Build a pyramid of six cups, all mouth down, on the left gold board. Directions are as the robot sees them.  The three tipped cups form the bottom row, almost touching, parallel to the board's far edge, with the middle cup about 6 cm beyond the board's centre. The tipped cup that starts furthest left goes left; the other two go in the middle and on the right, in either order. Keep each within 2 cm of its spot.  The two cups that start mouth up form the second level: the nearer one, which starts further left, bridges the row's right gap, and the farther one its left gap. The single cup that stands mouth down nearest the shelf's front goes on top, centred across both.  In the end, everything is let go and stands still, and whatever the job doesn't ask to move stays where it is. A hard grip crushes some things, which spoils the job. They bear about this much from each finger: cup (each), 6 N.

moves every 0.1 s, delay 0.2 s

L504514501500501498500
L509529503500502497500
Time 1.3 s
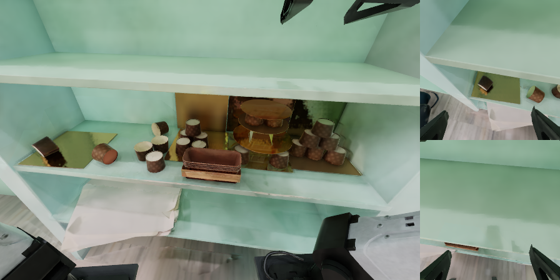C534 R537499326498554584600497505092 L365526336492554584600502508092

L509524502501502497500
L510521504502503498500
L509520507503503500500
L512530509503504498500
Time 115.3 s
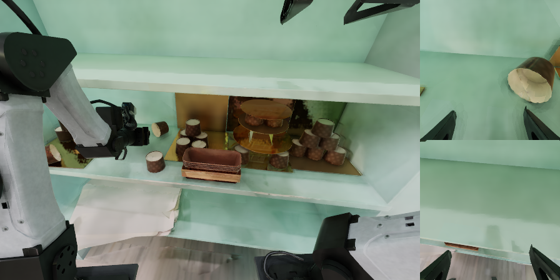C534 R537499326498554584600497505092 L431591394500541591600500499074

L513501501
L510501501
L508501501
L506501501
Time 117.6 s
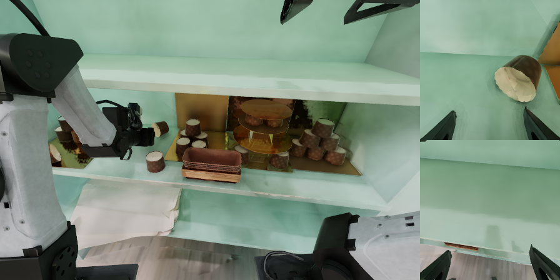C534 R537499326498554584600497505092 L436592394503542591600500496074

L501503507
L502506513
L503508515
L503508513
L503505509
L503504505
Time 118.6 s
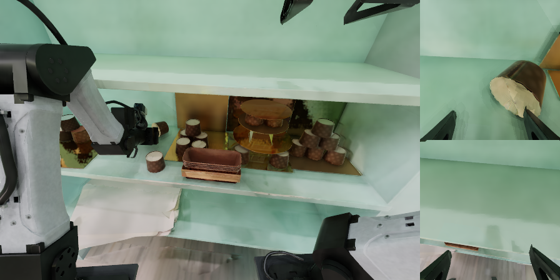C534 R537499326498554584600497505092 L439595400504542591600500495074

L505500500
L507501500
L505501500
L504501501
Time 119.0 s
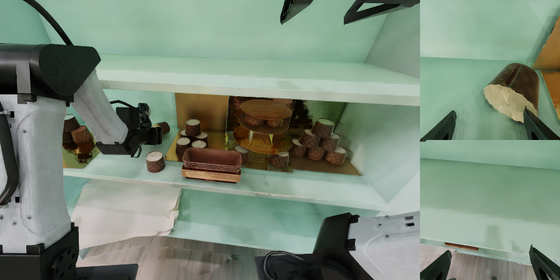C534 R537499326498554584600497505092 L442595400504542591600500495074

L504501501
L507501501
L505502501
L502502500
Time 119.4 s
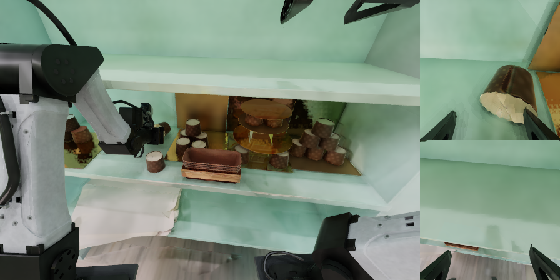C534 R537499326498554584600497505092 L444594400504542591600500495074

L498502500
L498502500
L499502500
L499502500
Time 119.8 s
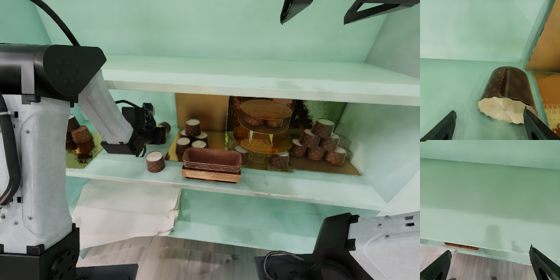C534 R537499326498554584600497505092 L445595400504542591600500496074

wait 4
L498496495501500500500
L497492489
L498488484
L499483479502501499500
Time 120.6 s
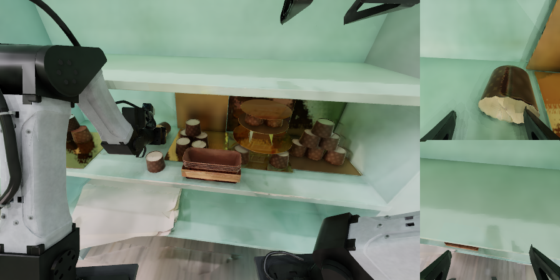C534 R537499326498554584600497505092 L445595400504542591600500496074

L503474486505501500500
L508472492506501500500
L507478495505501500500
L505484494503500500500
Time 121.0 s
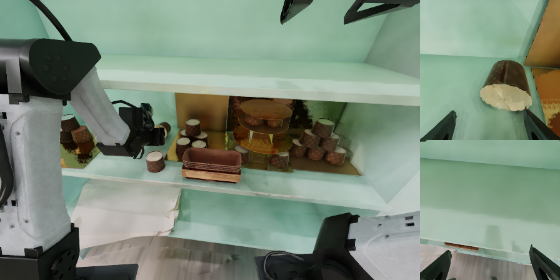C534 R537499326498554584600497505092 L445592397503541591600500496074

L501488494
L500489494
L501490494
L501490494
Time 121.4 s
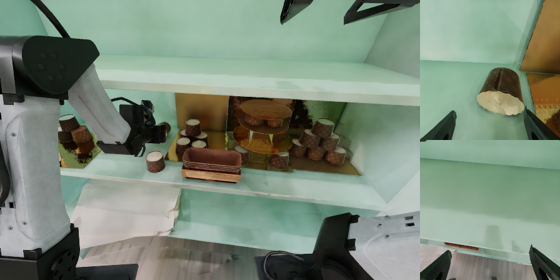C534 R537499326498554584600497505092 L446590397503540592600501496074

L501492495
L500497497
L500501498
hold
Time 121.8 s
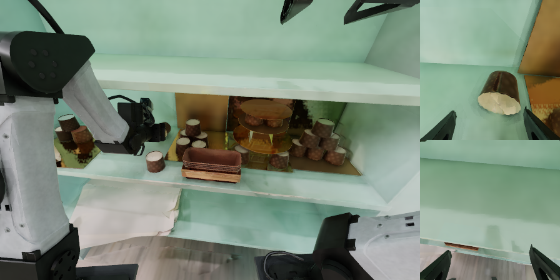C534 R537499326498554584600497505092 L446587396503538592600500496074

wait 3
L505502506501501498500
L509504511501502497500
L509505512501502497500
L508508515500501497500
